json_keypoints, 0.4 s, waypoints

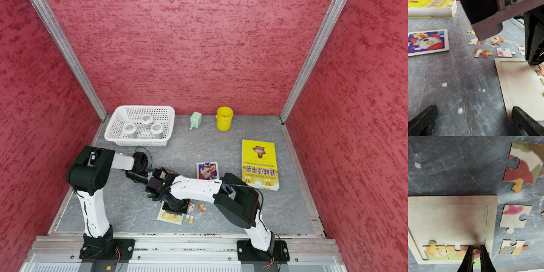R 142 37 27, -2 -3 -100, -18 -98 3, 7. L 258 104 15, -19 -90 -40, -98 21 1, 93. Camera -118 -66 866, 63 0 -78, 1 -100 1
{"right": {"points": [144.6, 40.0, 146.8, 144.9, 50.5, 26.5, 140.0, 23.5, 27.3]}, "left": {"points": [281.4, 211.8, 62.6, 203.1, 115.8, 15.2, 313.6, 92.6, 14.2]}}

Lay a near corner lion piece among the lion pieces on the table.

{"right": {"points": [144.5, 37.9, 153.4, 145.0, 47.9, 33.3, 141.3, 27.5, 33.4]}, "left": {"points": [280.5, 212.9, 57.5, 203.0, 119.9, 3.3, 313.5, 95.6, 5.2]}}
